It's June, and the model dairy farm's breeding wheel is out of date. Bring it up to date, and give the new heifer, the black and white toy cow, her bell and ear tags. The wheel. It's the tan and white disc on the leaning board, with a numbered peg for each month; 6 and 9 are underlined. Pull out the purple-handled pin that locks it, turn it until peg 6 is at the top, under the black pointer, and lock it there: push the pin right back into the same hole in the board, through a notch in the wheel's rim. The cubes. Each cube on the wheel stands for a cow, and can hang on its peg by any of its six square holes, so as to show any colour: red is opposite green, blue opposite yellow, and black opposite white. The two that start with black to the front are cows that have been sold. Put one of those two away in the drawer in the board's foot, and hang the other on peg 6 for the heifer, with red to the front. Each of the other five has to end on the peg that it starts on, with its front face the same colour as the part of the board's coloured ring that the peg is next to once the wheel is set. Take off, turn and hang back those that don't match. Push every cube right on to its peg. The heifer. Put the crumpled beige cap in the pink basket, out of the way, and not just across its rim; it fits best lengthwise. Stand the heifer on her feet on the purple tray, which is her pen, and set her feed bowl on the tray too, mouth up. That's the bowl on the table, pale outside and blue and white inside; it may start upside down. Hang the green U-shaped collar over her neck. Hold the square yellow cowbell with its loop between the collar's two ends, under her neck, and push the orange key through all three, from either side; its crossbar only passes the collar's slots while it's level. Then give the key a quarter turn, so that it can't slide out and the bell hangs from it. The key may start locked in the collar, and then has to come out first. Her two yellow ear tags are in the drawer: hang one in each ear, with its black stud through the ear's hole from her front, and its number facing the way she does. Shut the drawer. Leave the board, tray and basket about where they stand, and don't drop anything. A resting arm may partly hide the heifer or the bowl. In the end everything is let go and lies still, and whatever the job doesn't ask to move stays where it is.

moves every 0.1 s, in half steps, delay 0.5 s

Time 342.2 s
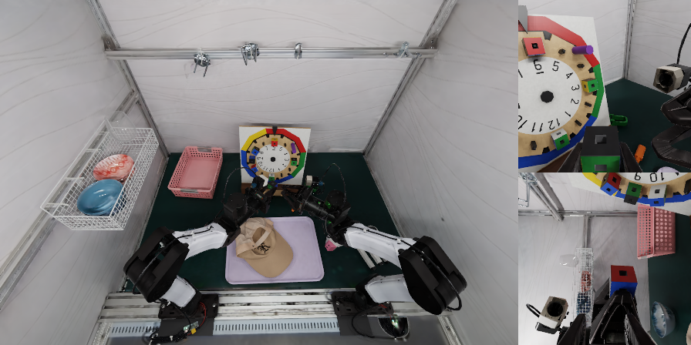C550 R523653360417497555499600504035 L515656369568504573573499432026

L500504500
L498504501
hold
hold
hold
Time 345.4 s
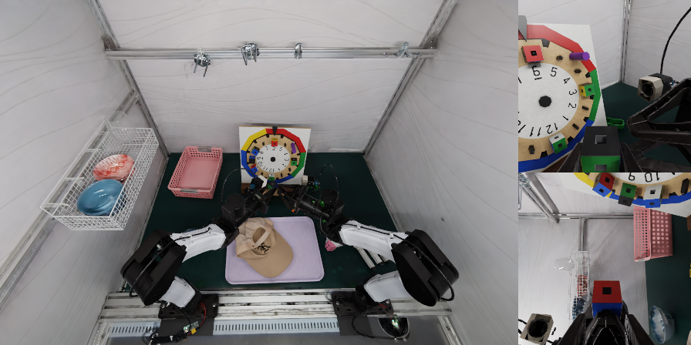C550 R519654363417499556501600502035 L515654367569501572572499431026

R486498511
R491498508
R490500506
R489500505
R490498504
R495498503
R501496502
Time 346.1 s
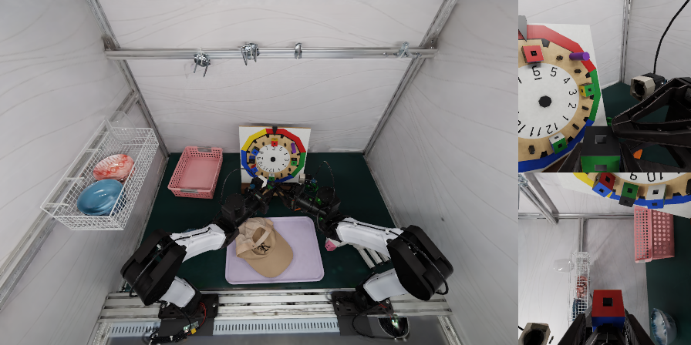C550 R517654365417499556501600502035 L515654367569501572572499431026

R501496502
R500496500
R500496500
R500496500
R500496500
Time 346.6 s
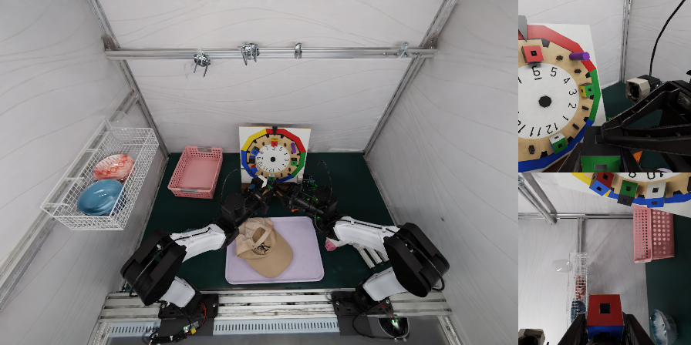C550 R515655365417500556501600502035 L515654367569501572572499431026

R500496500
hold
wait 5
R500500500499498498482
R500500500499498498482
R500498500500498500491
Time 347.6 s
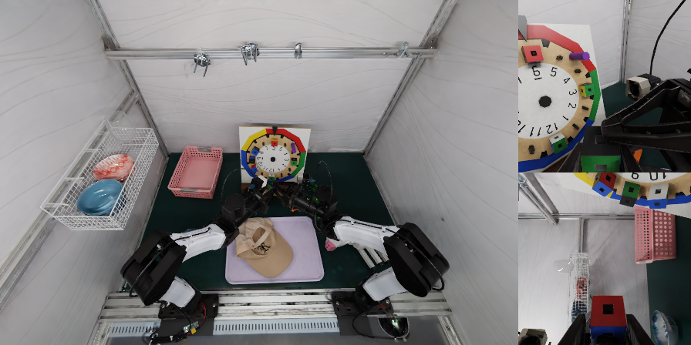C550 R515654366417499556501600503035 L515654367569501572572499431026

R500498500500500500492
R500498500500500500492
R500500500500500500492
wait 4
L500502500500500500514
L500502500500500500510
L502502499500500500507
hold
hold
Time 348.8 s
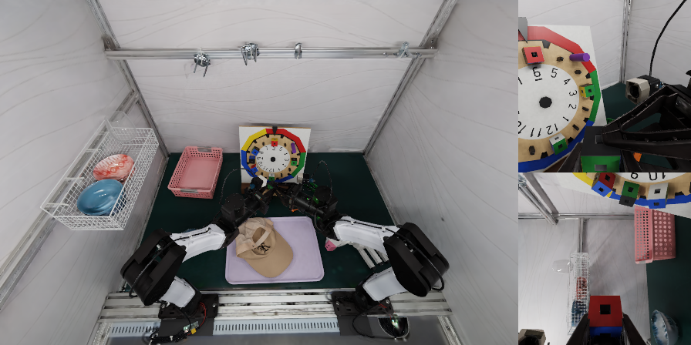C550 R515654366417499556501600502025 L515654367569501572572500431026

hold
L490502487
L479504473498502501500
R507504503499502498490 L468504464
R512506504500506496490 L464498461
R525522517499518487490 L477494474
R539538528498532478490 L490496487500500500500
